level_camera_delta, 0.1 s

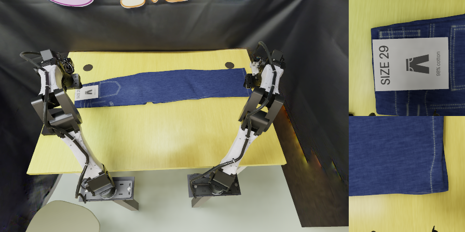R 398 746 638, -2 90 44, 100 1 4, 44. L -485 751 622, -5 91 42, 99 -1 13, 45. Camera 877, 1 86 52, 100 -2 0

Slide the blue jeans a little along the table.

R521512529503498500500 L475512529503499501499
